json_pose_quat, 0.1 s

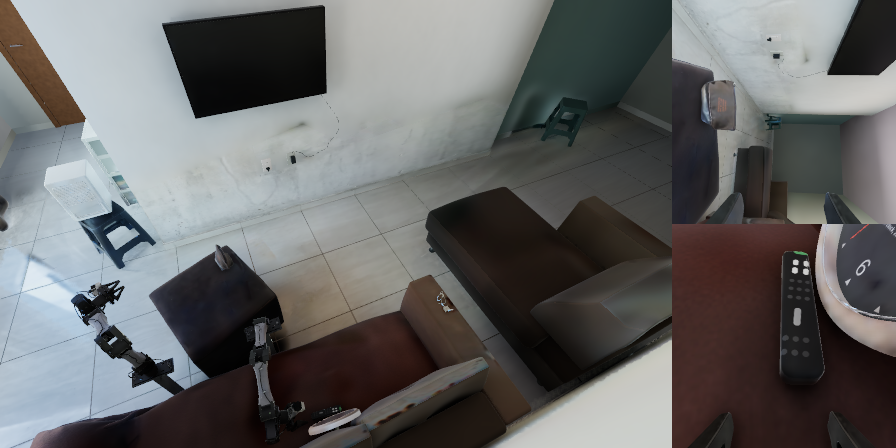R -538 -384 55, -19 -85 -49, -98 12 18, 59. L 384 333 342, 63 -77 -5, 3 -4 100, 50. Camera -919 -391 1834, 62 -27 -74, -40 -92 0
{"right": {"position": [-0.538, -0.384, 0.055], "rotation": [0.427, 0.605, -0.614, 0.273], "gripper": 0.059}, "left": {"position": [0.384, 0.333, 0.342], "rotation": [0.648, 0.683, 0.245, 0.231], "gripper": 0.050}}

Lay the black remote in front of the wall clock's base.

{"right": {"position": [-0.546, -0.372, 0.117], "rotation": [0.482, 0.613, -0.585, 0.223], "gripper": 0.060}, "left": {"position": [0.384, 0.332, 0.342], "rotation": [0.648, 0.683, 0.244, 0.231]}}
